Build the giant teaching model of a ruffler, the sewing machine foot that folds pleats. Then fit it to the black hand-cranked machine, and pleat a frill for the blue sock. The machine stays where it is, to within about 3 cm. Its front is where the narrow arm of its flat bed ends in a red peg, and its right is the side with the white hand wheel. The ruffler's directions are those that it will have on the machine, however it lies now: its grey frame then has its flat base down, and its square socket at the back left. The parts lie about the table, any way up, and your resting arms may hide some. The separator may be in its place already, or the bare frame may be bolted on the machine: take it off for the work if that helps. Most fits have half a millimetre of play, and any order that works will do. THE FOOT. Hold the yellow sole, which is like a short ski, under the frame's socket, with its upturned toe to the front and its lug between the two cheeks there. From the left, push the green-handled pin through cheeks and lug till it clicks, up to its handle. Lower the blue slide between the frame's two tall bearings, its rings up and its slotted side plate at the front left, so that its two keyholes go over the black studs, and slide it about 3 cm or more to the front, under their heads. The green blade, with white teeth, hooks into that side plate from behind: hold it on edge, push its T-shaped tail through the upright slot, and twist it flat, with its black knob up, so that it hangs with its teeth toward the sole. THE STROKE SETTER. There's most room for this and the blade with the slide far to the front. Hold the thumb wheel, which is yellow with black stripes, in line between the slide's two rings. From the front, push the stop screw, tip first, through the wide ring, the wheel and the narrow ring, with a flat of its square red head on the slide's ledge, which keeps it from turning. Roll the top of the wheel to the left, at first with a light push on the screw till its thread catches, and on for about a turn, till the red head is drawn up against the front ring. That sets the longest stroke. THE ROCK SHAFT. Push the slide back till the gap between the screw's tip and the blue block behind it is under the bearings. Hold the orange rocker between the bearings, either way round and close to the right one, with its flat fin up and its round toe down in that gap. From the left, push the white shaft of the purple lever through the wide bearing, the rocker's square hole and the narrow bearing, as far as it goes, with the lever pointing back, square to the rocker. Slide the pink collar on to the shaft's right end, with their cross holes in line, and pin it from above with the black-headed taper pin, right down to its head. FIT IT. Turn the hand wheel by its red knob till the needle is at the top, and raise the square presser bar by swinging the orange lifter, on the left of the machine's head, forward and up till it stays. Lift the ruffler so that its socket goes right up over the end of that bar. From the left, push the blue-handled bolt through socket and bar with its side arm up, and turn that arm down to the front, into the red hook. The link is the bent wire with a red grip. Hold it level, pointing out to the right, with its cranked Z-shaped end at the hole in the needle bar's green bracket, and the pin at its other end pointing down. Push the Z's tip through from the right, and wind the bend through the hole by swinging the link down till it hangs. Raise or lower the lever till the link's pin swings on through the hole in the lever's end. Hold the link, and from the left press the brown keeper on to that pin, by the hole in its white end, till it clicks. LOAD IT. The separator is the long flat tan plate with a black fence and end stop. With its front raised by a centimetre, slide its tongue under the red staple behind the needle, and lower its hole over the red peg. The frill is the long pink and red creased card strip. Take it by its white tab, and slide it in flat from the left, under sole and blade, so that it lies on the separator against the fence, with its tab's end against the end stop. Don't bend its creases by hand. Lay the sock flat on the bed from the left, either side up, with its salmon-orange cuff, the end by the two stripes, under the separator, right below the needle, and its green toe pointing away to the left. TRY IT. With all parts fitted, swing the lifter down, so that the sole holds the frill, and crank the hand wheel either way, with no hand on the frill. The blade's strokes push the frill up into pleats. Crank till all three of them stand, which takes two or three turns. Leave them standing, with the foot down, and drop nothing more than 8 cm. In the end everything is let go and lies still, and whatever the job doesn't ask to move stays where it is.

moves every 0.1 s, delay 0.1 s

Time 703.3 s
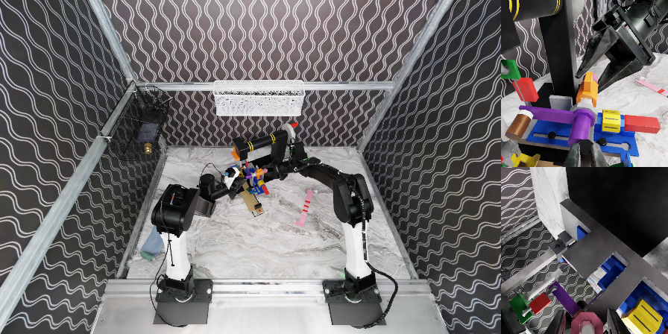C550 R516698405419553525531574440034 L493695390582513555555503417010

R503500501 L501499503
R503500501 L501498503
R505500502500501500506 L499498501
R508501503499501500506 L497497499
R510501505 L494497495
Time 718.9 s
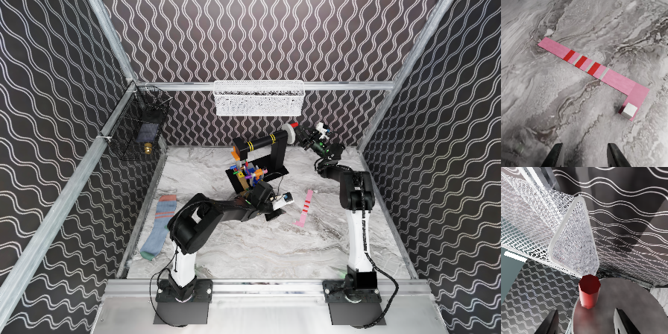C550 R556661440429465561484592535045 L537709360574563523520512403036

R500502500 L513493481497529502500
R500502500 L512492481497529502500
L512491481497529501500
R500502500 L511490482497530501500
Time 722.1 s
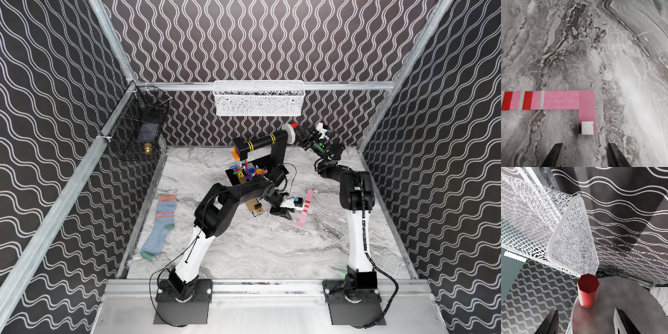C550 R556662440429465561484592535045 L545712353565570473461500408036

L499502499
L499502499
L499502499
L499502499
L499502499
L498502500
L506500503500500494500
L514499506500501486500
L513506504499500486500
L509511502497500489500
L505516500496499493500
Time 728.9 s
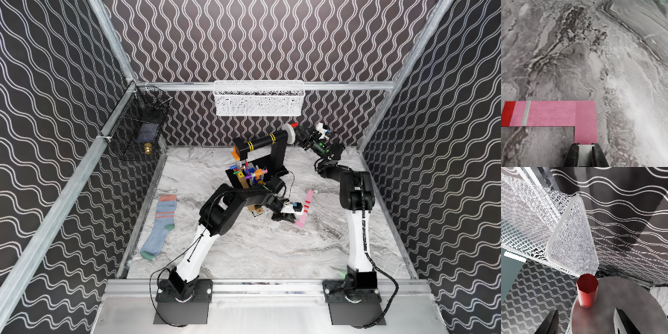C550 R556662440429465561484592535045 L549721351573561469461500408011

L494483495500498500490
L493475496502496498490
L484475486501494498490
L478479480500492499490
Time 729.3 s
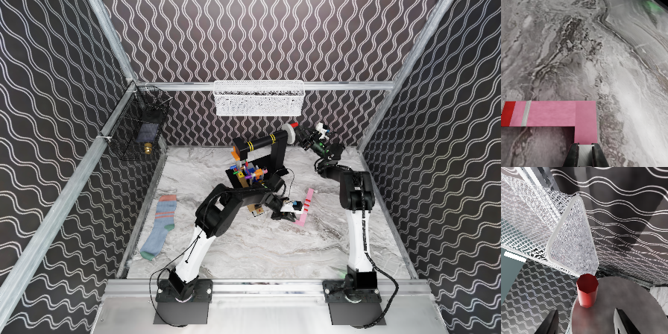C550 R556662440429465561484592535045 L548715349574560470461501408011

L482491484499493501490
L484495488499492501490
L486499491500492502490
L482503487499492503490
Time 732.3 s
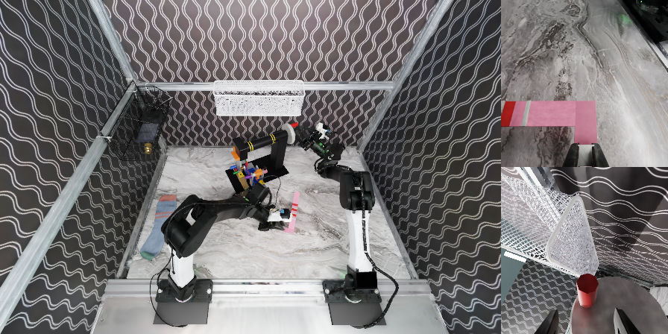C550 R556662440429465561484592535045 L533706337577560479473500404011

L478489487502481498490
L477489485502483498490
L475493484501483499490
L473497486500482500490
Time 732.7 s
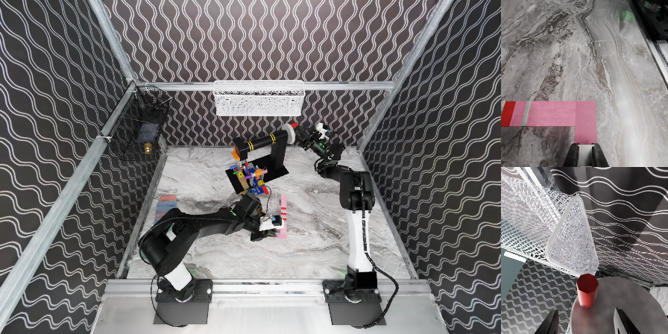C550 R556662440429465561484592535045 L524706329579561492491499400011

L471500485499482501490
L468501488500483500490
L466502492501484500490
L468503495501486500490
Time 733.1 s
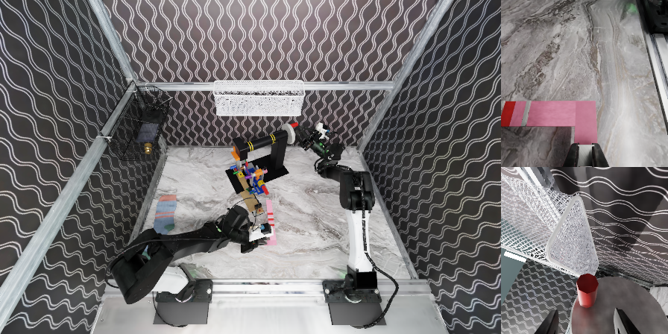C550 R556662440429465561484592535045 L513706321578562504506498400011

L465504504502487499490
L461505512503486499490
L461508523503486499490
L466507528504489499490
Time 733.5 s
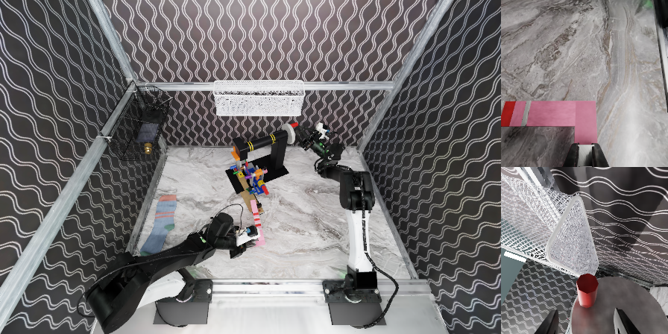C550 R556662440429465561484592535045 L501707322578560517521500402011

L478505523503494499490
L484504524503497499490
L487504528504498499490
L490502527504499498490
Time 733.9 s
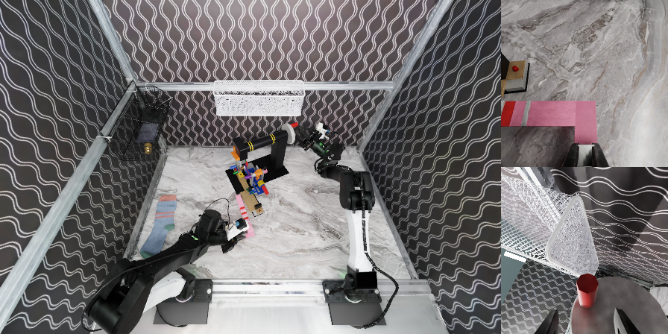C550 R556662440429465561484592535045 L492710331575561527534500406011

L492498534505499498490
L496493541506500497490
L498492537506501497490
L497494538506501498490
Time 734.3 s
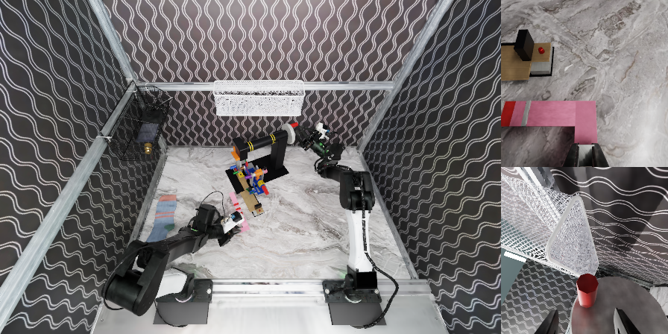C550 R556662440429465561484592535045 L488714338572562530539498408011

L497496537505501498490
L498497533504501498490
L498497531504501498490
L499496527504502498490
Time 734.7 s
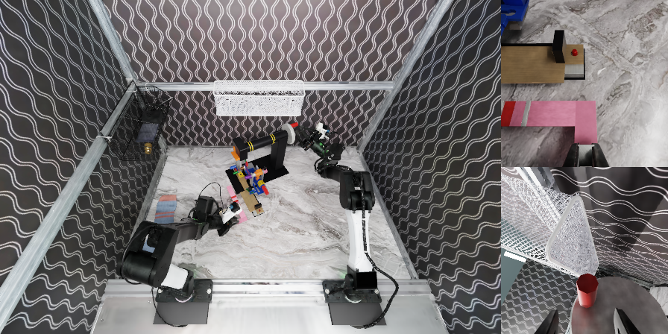C550 R556662440429465561484592535045 L485715349571562533543499409011

L498497527504502499490
L499497525503502499490
L499497519503502499490
L500498515502502498490
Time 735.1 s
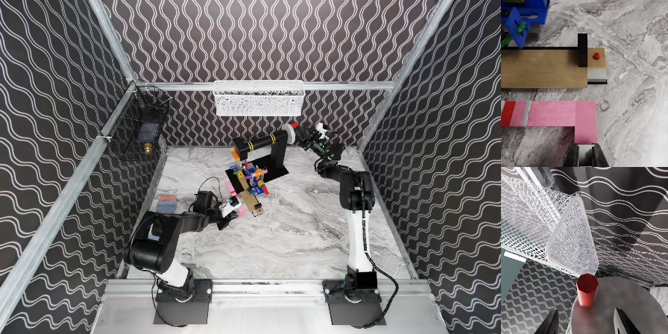C550 R556662440429465561484592535045 L484715356571562534544500410011

L499499513
L499499513501501498490
L499498514
L500498513
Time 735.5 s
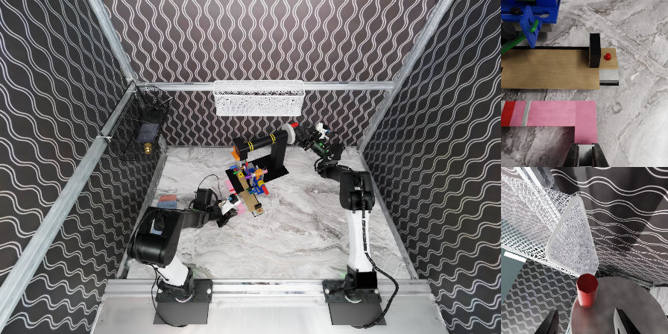C550 R556662440429465561484592535045 L483716359570562534544499410011

L500498512
L501498510
L501497507
L501497506
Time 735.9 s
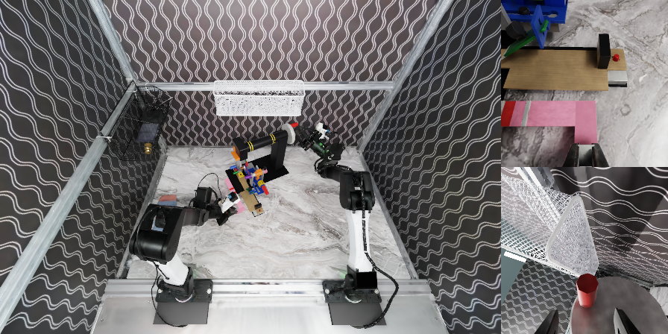C550 R556662440429465561484592535045 L483716361570562535545499411011

L501497505
L501497505
L502497505
L502498504
L501498503
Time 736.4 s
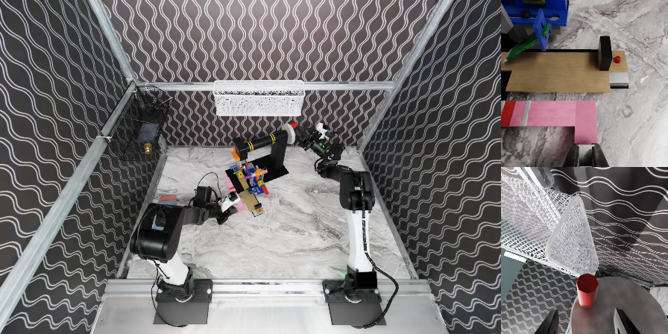C550 R556662440429465561484592535045 L483716362571561535544500410011

hold
hold
hold
hold
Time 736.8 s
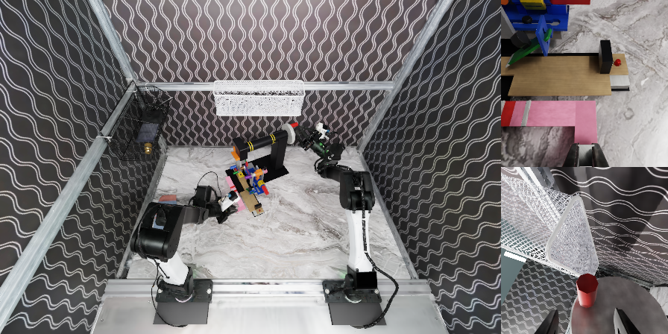C550 R556662440429465561484592535045 L483715363572560534543500410011

hold
L505502501500499501490
L511503503
L514504505501498502490
L514505507501497503490
L509503507501496503490
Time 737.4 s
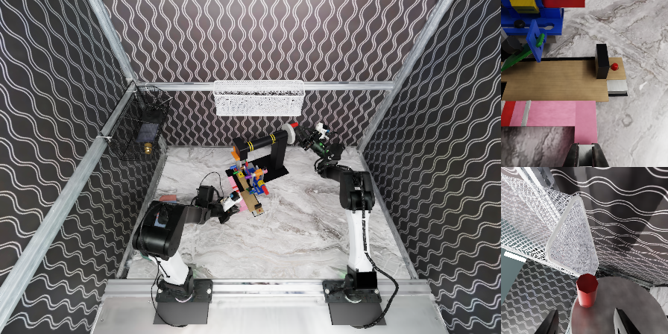C550 R556662440429465561484592535045 L486716363573560533541501409011

L506502508500495502490
L505502508500495502490
L506502507500496502490
L506503507500497502490
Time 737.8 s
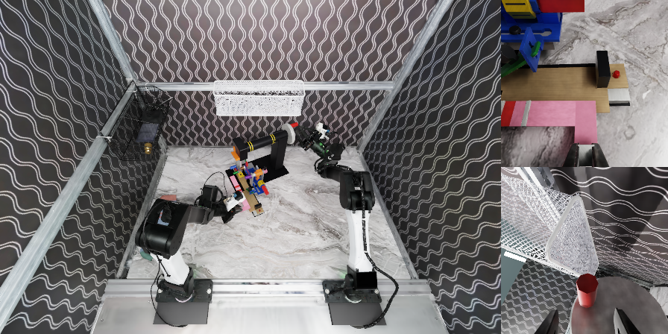C550 R556662440429465561484592535045 L489717364572560534542502409011

L507502507500497502490
L506502507500496502490
L504502505500496502490
L501502504500496502490
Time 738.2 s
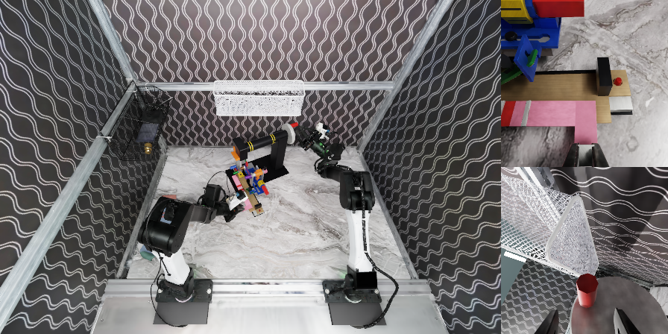C550 R556662440429465561484592535045 L491717365572560534542502409011

L499502504499496501490
L499502503499497501490
L500502503499497501490
L500501503
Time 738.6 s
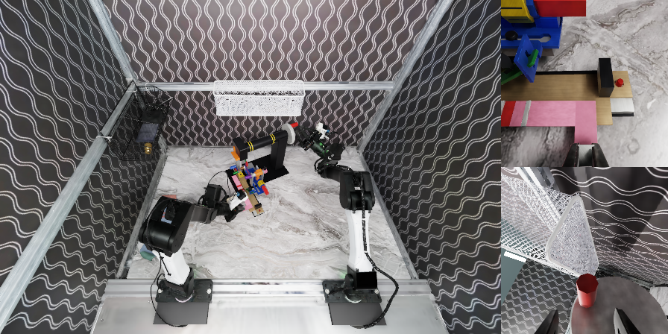C550 R556662440429465561484592535045 L491717366571561535543502410011

hold
hold
hold
hold
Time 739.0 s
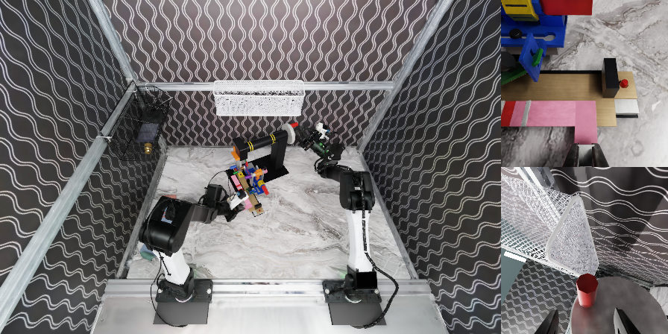C550 R556662440429465561484592535045 L491718366570562536545502411011

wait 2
L504500501
L507500502501501500490
L510500503
L510500504501501499490
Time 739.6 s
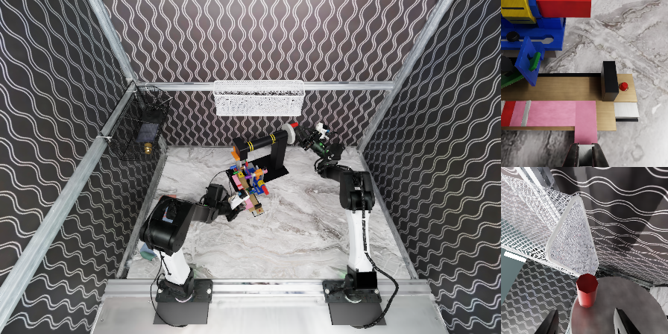C550 R556662440429465561484592535045 L493718367570561536544502410011

L509499505
L508499505
L506499504
L506500503
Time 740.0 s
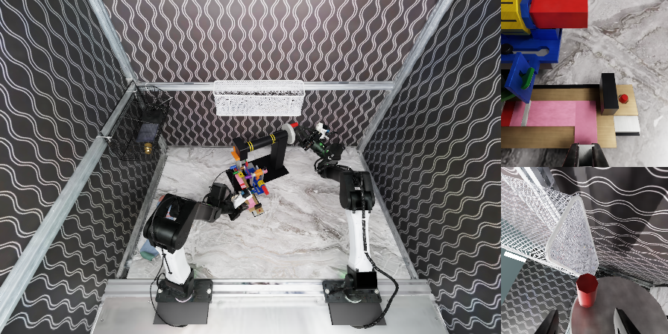C550 R556662440429465561484592535045 L496718368571561535543502410011

L507501503
L505501502
L504501502
L503502501
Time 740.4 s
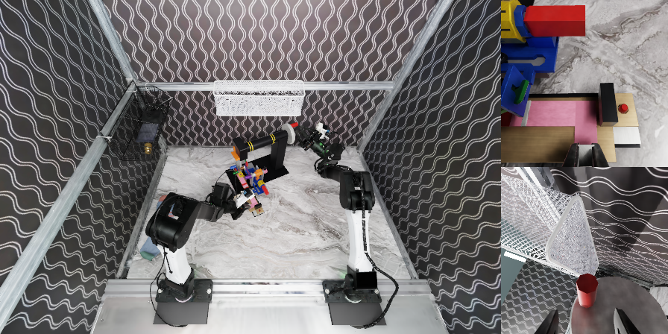C550 R556662440429465561484592535045 L498718368571561535543502410011

L502502501
L501502500
L500502500
L499502500
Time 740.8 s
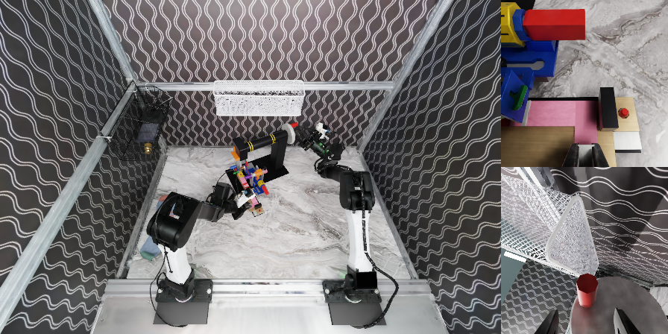C550 R556662440429465561484592535045 L499718369571560536543503410011

L499502500
L499502499
L499502499
L499502499
L499502499
L499502499
L499502499
L499502499
L499502499
L499502499
L499502499
L498503499
L498503500
L497504500498499501490
L497505500
L497505500
L497504500
L497504500
L497504500
L499504498
L502504496
L504504495
L504504495
L503504496
L504504495
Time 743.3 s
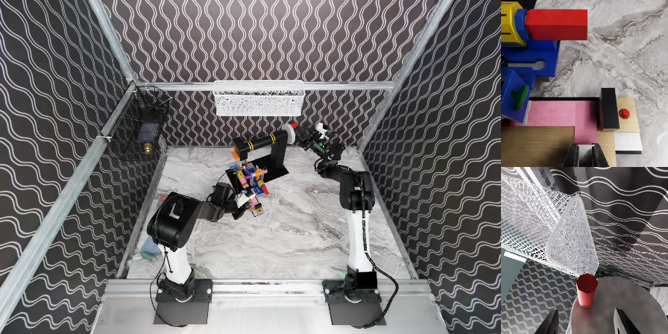C550 R556662440429465561484592535045 L499718369571560536544502410011

L504503495
L504503495
L504503495
L504503495
L504503495
L504503495
L504503495
L504503495
L504503495
L504503495
L504503495
L504503495
L504503495
L502504496
L500505496
L499506496
L498507496
L498507496
L498507496
L498507496
L498507496
L501507495
L503507494
L504507493
L506506492
L506506492
L506506492
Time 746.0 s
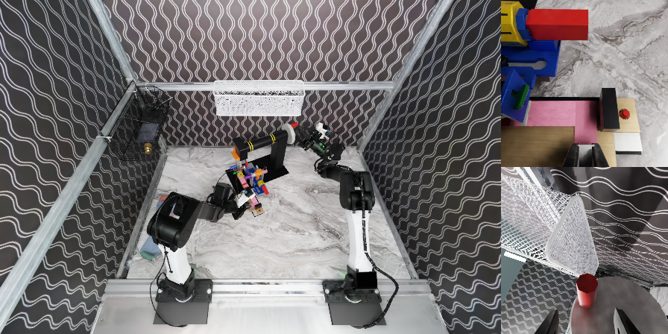C550 R556662440429465561484592535045 L499718369571560537545502411011

L506506492
L505506492
L506506492
L506506492
L506506492
L506506492
L506506492
L506506492
L506506492
L506506492
L506506492
L506506492
L506506492
L505504493
L503503493
L503501494
L503500494500501501490
L503500494
L503500494
L503500494
L503500494
L503500494
L503500494
L503500494
L503500494
L503500494
L503500494
L503500494
L503500494
L503500494
L503500494
L503500494
L503500494
L503500494
L504500491
L505500488500503501490
L506500487
L505500488
L505500488
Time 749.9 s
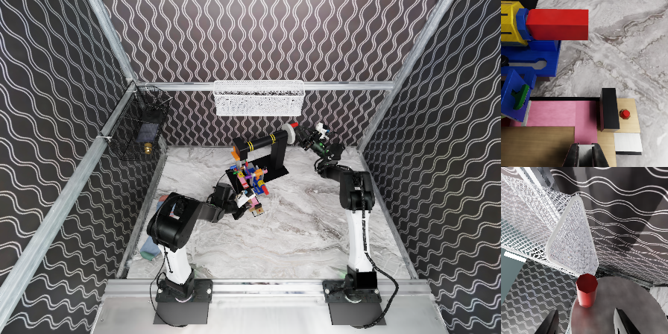C550 R556662440429465561484592535045 L499718369571560537545502411011

L505500488
L505500488
L505500488
L505500488
L505500488
L505500488
L505500488
L505500488
L505500488
L505500488
L505500488
L505500488
L505500488
L505500488
L505500488
L503500491
L502500494499503500490
L501500496499503500490
L500500499499503500490
L500500501499503500490
L500501502499504500490
L501500501500504500490
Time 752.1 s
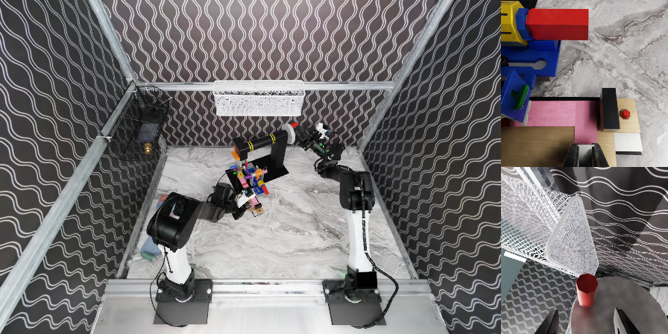C550 R556662440429465561484592535045 L499718369571560536545502411011

L501500501500503500490
hold
hold
hold
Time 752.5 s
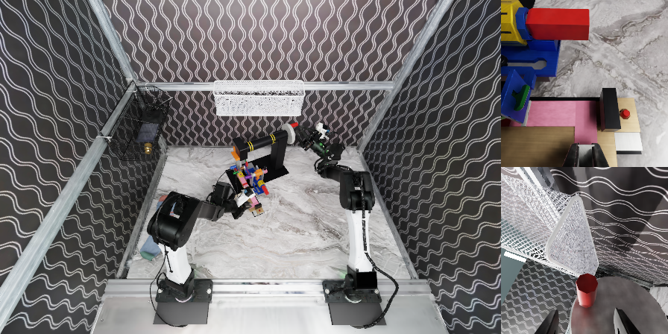C550 R556662440429465561484592535045 L499718369572560535544500410011

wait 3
L499498500
L498495499
L499496499
L499496498
L501496496
L503496494
L503497493
L502497492
L502497492
L502497492
L502497492
L502497493
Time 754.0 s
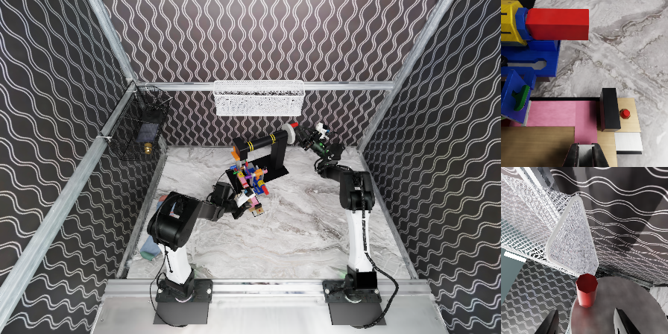C550 R556662440429465561484592535045 L499718369572560535544501410011

L502497493
L501497495
L500497497
L501498497
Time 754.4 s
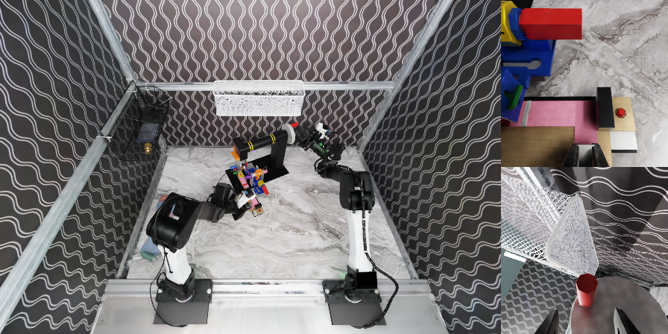C550 R556662440429465561484592535045 L499718368571561536544502410011

L501498497
L501498498
L502498498
L502498498
L502498498
L502498498
L502498498
L502498498
L502499498
L503499500
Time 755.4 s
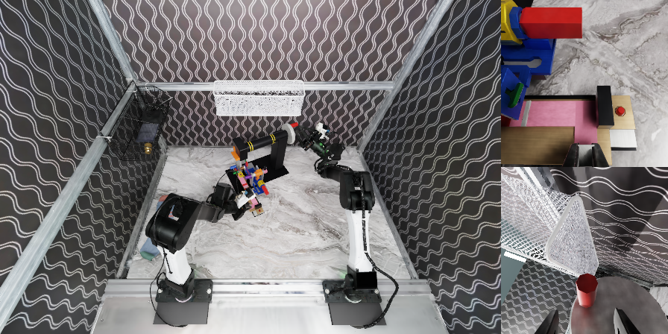C550 R556662440429465561484592535045 L499718368570561536544502410011

L504500503
L505500503
L504500503
L504500503
L504500503
L504500503
L504500503
L504500503
L504500502
L502500502
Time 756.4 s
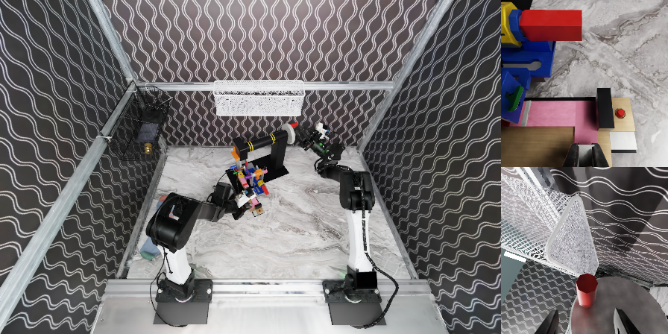C550 R556662440429465561484592535045 L499717368571561535543501410011

L502500501
L502500501
L502500501
hold
L502500501
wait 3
L502499501
L502499501
L501499501
L499500501500500500514
L497502500499499501512
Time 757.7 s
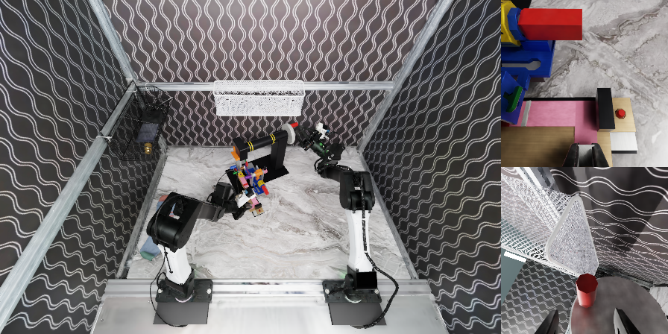C550 R556662440429465561484592535045 L499718368571561534543501410011

L497500501500499501510
L493499505501497502500
L490498502500497503500
L488497499498497503500
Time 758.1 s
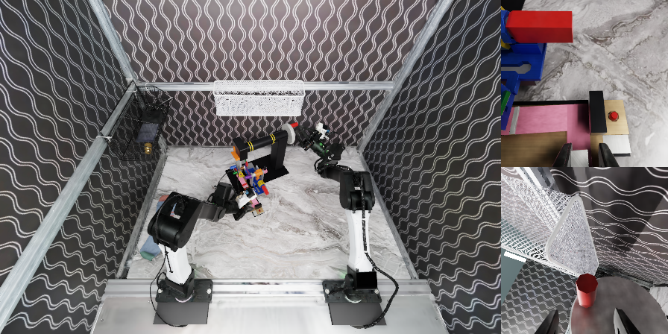C550 R556662440429465561484592535045 L501718367573560532541499409023

L483491495498498503500
L478486491497499504500
L468478491498497503522
L459473494500495503522
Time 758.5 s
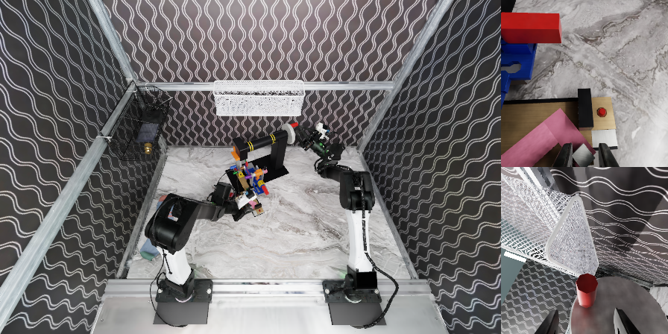C550 R556662440429465561484592535045 L500715364574561528538496407027

L452477506502490503512
L450484512503486503500
L450491517504484503500
L448498518503482503500
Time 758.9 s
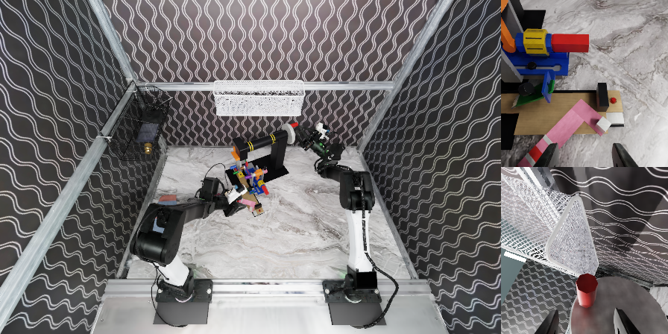C550 R556662440429465561484592535045 L491706367574558533542498409044

L446500519502482503500
L444502520503481503500
L456501516503484503500
L456502513503484503500
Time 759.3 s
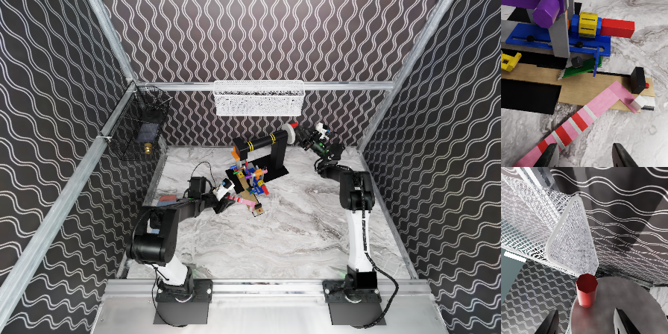C550 R556662440429465561484592535045 L477706373569557545556498417044

L452503512502483503500
L445505514502481503500
L452504512501483503500
L453505509501483503500
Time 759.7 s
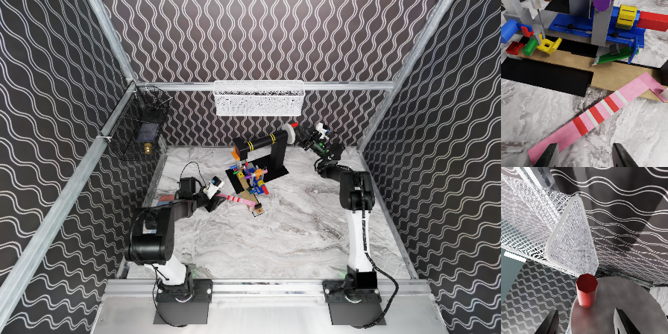C550 R556662440429465561484592535045 L466706376563556554565500424044

L451507506500483503500
L443509506500481502500
L451509505500483502500
L453509502500483502500
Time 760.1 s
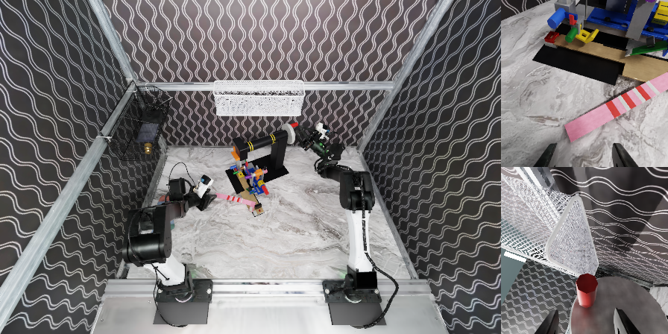C550 R556662440429465561484592535045 L454707379556555562574501433044

L451508500500482502500
L445508499500480502500
L451507500499482502500
L452507497499483502500
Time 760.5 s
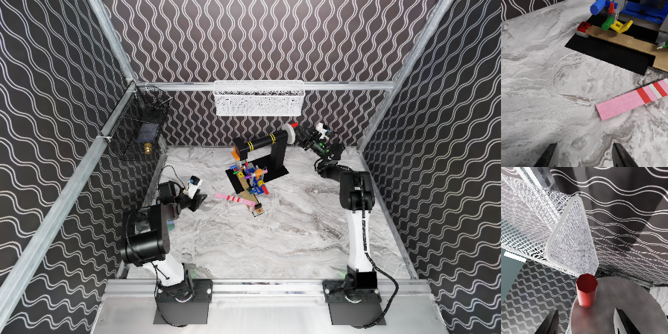C550 R556662440429465561484592535045 L442708380548553569582501442044

L450507495499482502500
L443508493499480502500
L452508493499482502500
L454508490499483502500
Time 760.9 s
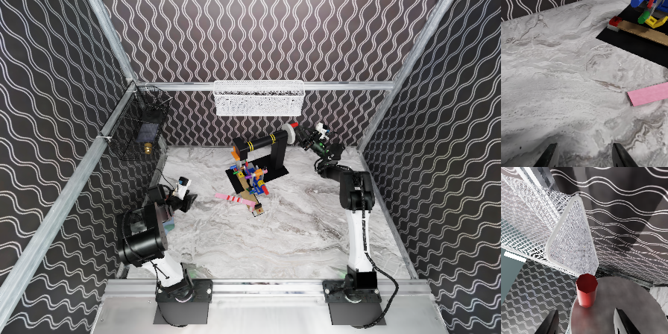C550 R556662440429465561484592535045 L430708380540553575588501453044

L452508488499482502500
L444508486499480502500
L453508487499482502500
L456507485499483502500
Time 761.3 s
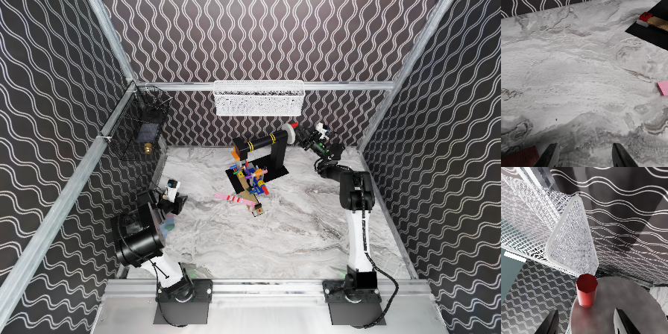C550 R556662440429465561484592535045 L419709378530552580593501464044

L458507484499483501500
L456507483499483501500
L458507483498483501500
L466506485498485501500
